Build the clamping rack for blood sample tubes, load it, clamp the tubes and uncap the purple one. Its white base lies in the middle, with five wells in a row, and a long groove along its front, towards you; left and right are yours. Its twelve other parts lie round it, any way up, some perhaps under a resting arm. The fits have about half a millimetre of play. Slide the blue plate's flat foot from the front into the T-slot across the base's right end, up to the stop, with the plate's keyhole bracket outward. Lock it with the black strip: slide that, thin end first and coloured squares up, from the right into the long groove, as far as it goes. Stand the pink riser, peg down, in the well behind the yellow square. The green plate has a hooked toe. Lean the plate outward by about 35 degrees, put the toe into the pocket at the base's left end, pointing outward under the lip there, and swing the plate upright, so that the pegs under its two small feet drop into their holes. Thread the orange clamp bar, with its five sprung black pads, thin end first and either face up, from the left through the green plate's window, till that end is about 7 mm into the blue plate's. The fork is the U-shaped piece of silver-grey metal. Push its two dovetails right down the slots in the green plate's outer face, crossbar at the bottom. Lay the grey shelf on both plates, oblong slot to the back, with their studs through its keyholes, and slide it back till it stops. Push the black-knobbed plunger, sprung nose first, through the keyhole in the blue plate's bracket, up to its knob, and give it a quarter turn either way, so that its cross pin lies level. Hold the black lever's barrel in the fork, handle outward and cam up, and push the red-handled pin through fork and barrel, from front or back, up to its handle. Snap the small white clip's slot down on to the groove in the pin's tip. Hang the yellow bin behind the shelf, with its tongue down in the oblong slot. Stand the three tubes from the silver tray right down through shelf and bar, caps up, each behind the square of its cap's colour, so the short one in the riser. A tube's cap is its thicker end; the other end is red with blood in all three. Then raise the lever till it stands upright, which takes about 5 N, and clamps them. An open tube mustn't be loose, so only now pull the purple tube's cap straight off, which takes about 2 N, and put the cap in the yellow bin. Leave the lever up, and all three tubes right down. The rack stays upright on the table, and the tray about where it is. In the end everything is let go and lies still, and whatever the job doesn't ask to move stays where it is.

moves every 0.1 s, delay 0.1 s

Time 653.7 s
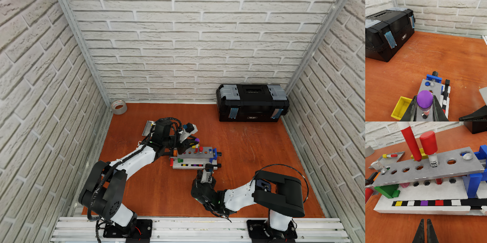C552 R521712341482538591596525509003 L517678363590535526528500404019

R502502500
R502502500
R502502500
R502502500
R502502500
R502502499
R502502499
R501502500 L499503500500500501490
R501502500 L498506500501500503490
L498508500501500504490
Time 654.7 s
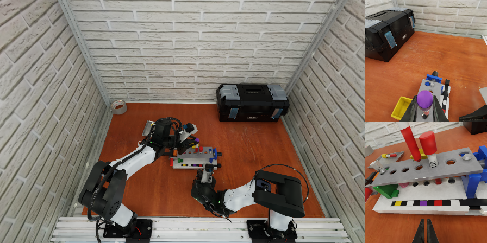C552 R521712341482538591597524509003 L517678363590536526528500404019

L498507500501500504490
L499505501
L499502501
hold
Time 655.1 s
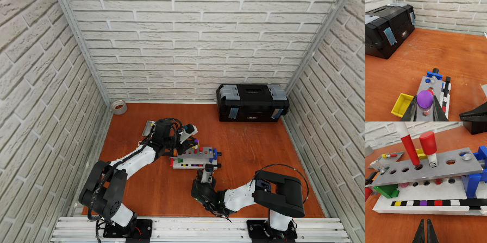C552 R521712341483538591597524509003 L517680363588538527529500404019

hold
hold
hold
hold
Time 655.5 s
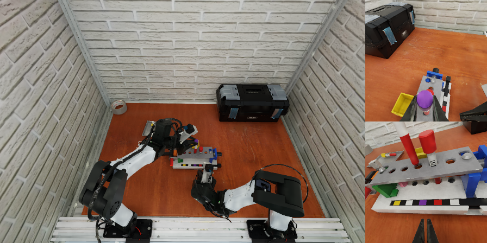C552 R521713341483539591597523508003 L517680363588539527529501404019

hold
hold
hold
L501503500
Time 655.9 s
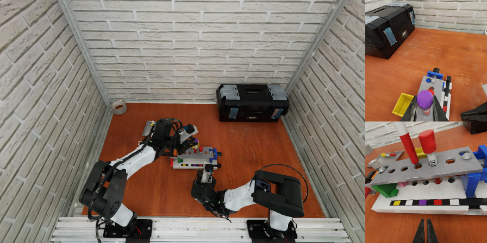C552 R521713341483539591597523508003 L517680363588539527528502404019

L501505501
L500505501
L500503501
hold
hold
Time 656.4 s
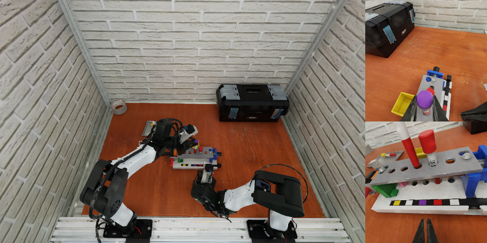C552 R521713341483539591597523508003 L517681363588539526528501404019

hold
L500503500499500503490
L500507499497500507490
L499507499497500506490
L499506499497499505490
L499506496497500503490
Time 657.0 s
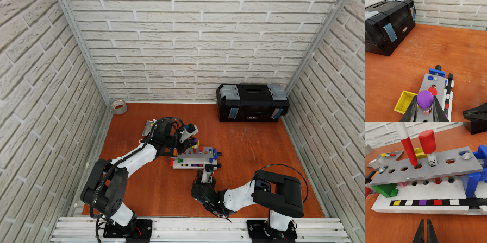C552 R521713341483539591597523508003 L516682364586543527529502404019

L500505497497500502490
L500505496497500502490
L500505496497500502490
L500505496497500502490
L500505496497500502490
L500505496498500502490
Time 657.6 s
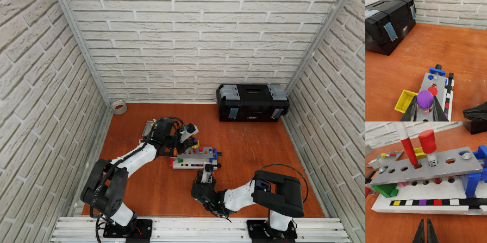C552 R521713341483539591597523508003 L516682364586543527529502404019

L499505497
L499505497
L499505498
L498505498
L498505498
L498505498
L498505498
L498505498
L498504498
L498504498
L498504498
L499504498
L499504498
L498504498
L498504498
L499504498
L499504498
L498506497497500503490
L499508496496500505490
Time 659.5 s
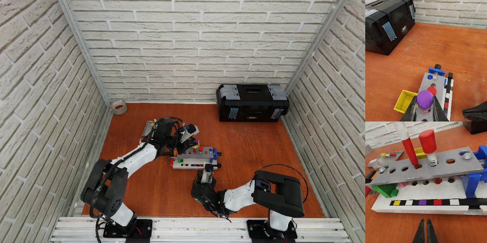C552 R521713341483539591597523508003 L517682364586544527529502404019

L499508496496500504490
L499508497497500503490
L498508497497499502490
L498508498497499502490
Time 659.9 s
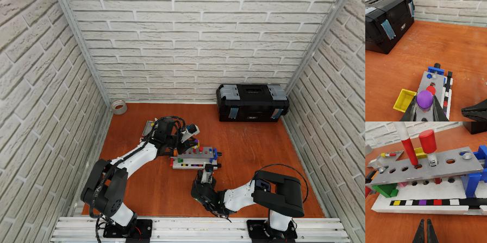C552 R521713341483539591597523508003 L517682363585546526528502404019

L498508498497499502490
L498508497497499502490
L498508497497499502490
L498507497497500502490
L498507497497500502490
L498507497497500502490
L498508497497499502490
L498508498497499502490
L498507498497499502490
L498507497497499502490
L498507497497499502490
L498507497497499501490
L498507497497499501490
L499507497497499501490
L498507497497499501490
L498508497497499501490
L498507497497499501490
L498507497497499501490
L498507497497499501490
L498508497497499501490
L498507497497499501490
L500507496497499500490
L501506496497499498490
L500507496497499498490
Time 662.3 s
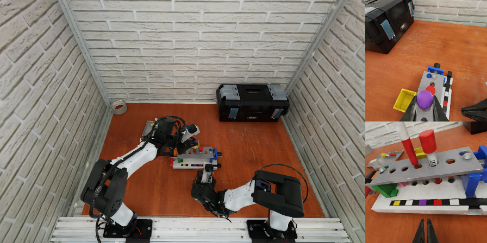C552 R521713341483539591597523508003 L517682363585546526528502404019

L500506496497499499490
L499507496497499500490
L499507496497499500490
L499507496497500500490
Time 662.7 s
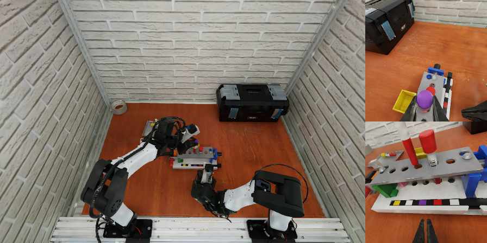C552 R521713341483539591597523508003 L517682363585545526528502404019

L498507496497500500490
L498507496497499500490
L498507496497499500490
L498507496497499500490
L498507496497499500490
L498507496497499500490
L498507497497500501490
L499507497497500501490
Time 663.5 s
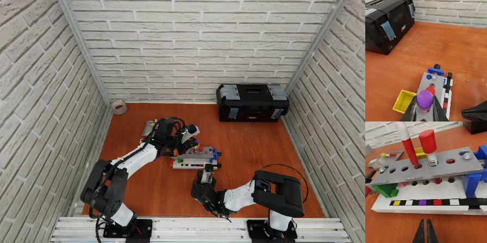C552 R521713341483539591597523508003 L517682363586544527529502404019

L499507497497500501490
L499507497497500501490
L499507497497500501490
L499507497497500501490
L499507497497500501490
L499507497497500501490
L499506497497500501490
L499506497497500501490
L498507496497500502490
L497507495496500504490
L497507495497500504490
L497506496497500503490
L498506497497500503490
L498506497497500503490
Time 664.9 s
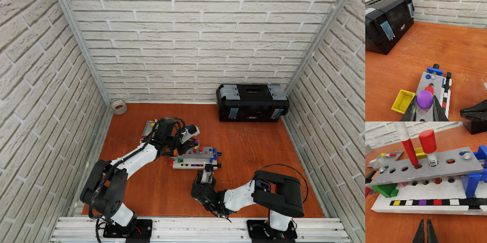C552 R521713341483539591597523508003 L517682363586545526528502404019

L498506497497500503490
L498506497497500503490
L498506497497500503490
L498506497497500503490
L498508497498500501490
L498509497498500500490
L498510497
L498509497
L497509498497499501490
L497510498497499502490
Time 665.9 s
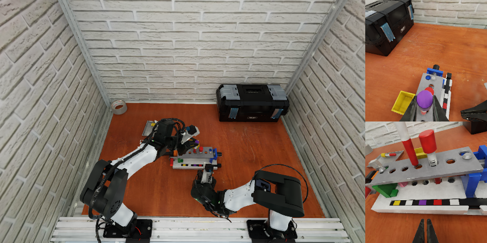C552 R521713341483539591597523508003 L517682363586543526528503404019

L497509498497499502490
L497510497496499502490
L497509497496499502490
L497509497496499502490
L498509496496499500490
L499509495495499498490
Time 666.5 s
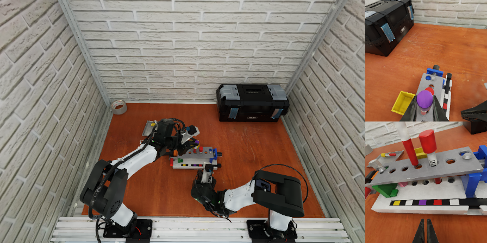C552 R521713341483539591597523508003 L517682363586543526528503404019

L499509496495499498490
L499509497495499499490
L499509496495500500490
L499509496495500500490
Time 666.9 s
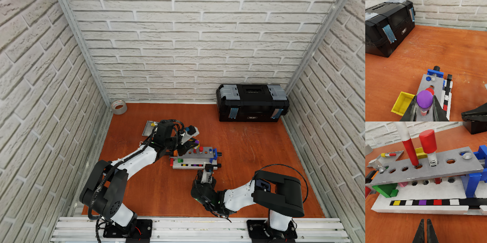C552 R521713341483539591597523508003 L517682363587541528529503404019

L499509496495500501490
L498509496495500501490
L499509496495500501490
L499509496495501501490
L500509495495501499490
L501509494495501497490
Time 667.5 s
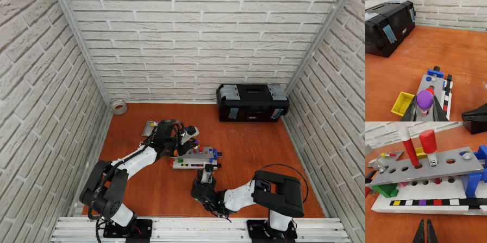C552 R521713341483539591597523508003 L517682363587540528529503404019

L501509493495501498490
L501504496496501498490
L503495499499501497490
L503495499499501497490
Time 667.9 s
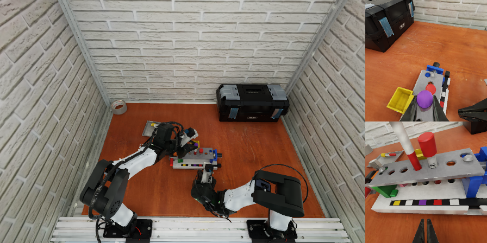C552 R521713341483539591597523508003 L517686361587542527530499405019

L503495499499502497490
L503495499500502497490
L503495499500502497490
L503495499500502497490
L503495499500502497490
L503495499500502497490
L503495499500502497490
L503495499500502497490
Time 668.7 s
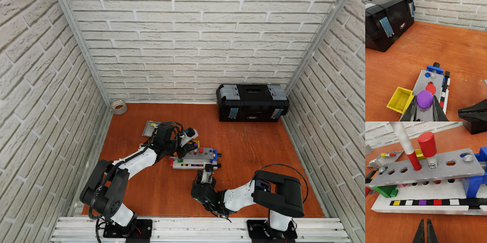C552 R521713341483539591597523508003 L517686361587542527530498405019

L503495499500502498490
L503495498500502498490
L503495498
L502495498
L502495498
L502495499
L502495499
L503495498
L503495498
L502495499
L502495498
L503495498
L503495498
L502497499
L502498500500502499490
L501502502500502501490
L499505504500502502490
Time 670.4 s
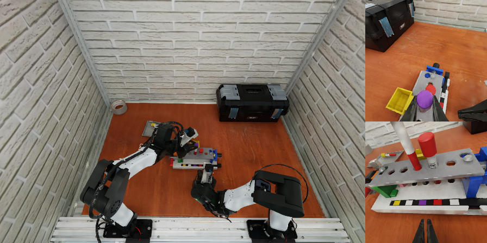C552 R521713341483539591597523508003 L517686361587542526530497405019

L499509504499501503490
L498512504499501504490
L498516502499501504490
L497519502498500504490
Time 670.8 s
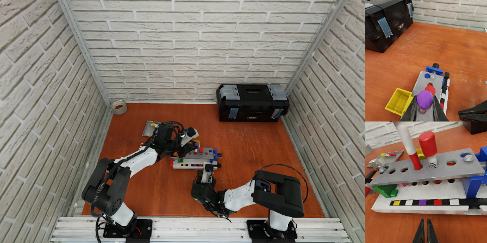C552 R521713341483539591597523508003 L518686361588541525529497404019

L497523501498500504490
L496526501497499505490
L495530500496499505490
L497522500498499504490
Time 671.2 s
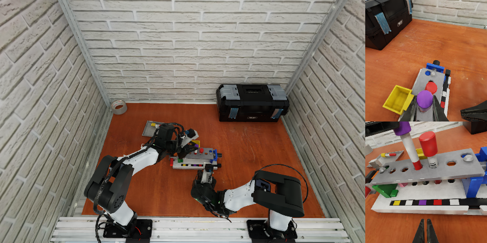C552 R521713341483539591597523508003 L517691362587544525529496404019

L498513499
L498512499
L498512499
L498514499
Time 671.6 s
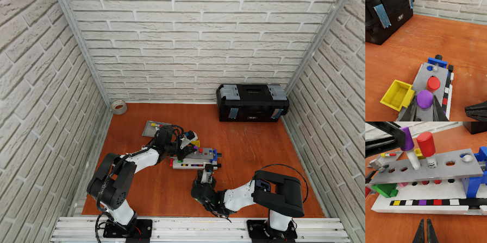C552 R521713341483539591597523508003 L517695362586544525530496405019

L498516499
L498517498498500503490
L498517498497500503490
L497514497498500502490
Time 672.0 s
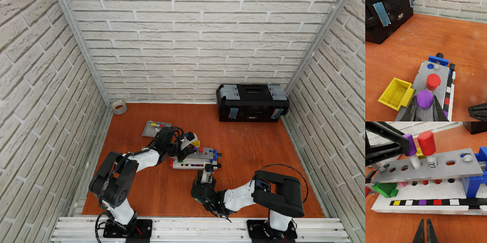C552 R521713341483539591597523508003 L517697363586544525530497405019

L497512497498500502490
L497512497498500503490
L497512498497500503490
L497512498497500503490
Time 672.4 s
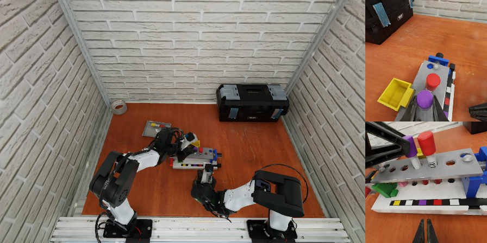C552 R521713341483539591597523508003 L517697362587543525529498404019

L497512498497500503490
L497512498497500503490
L497512498497500503490
L497512498497500503490
L497511498497500503490
L497511498497499503490
L497511498497499503490
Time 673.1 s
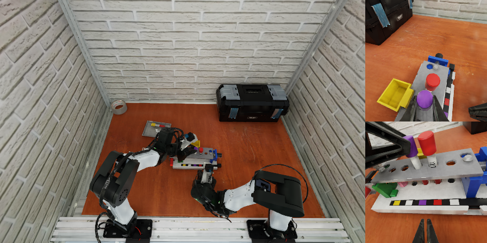C552 R521713341483539591597523508003 L517697362587543525529497404019

L497510499497499503490
L497510499497499503490
L497508500496499503490
L497507502496499503490
L498506503496499503490
L498504503495499503490
L499503504496499502490
L499502504496499502490
L499501504496499502490
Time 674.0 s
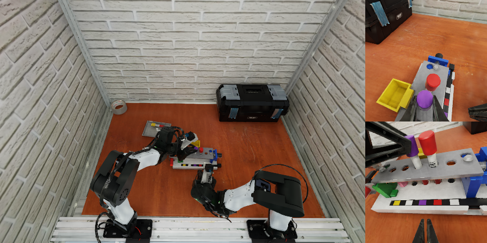C552 R521713341483539591597523508003 L517697363587544524529496404019

L499501504496499502490
L499501503497499501490
L499502502
L499501502
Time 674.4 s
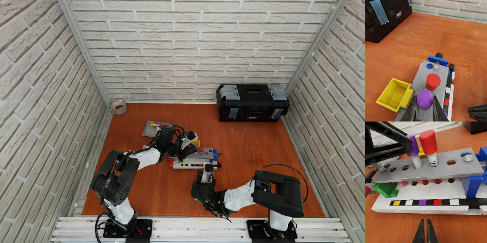C552 R521713341483539591597523508003 L517697363586545523529494404019

L498502502
L498502502
L498502502
L499502502
L499502502
L499501502
L499501502
L499501502
L499501502
L499501502
L499501502
L499501502
L499501502
hold
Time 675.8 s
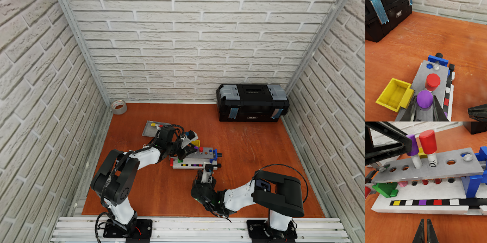C552 R521713341483539591597523508003 L517697363586545523529493404019

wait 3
L499501502
L499501503
L500500504499499501490
L500500506
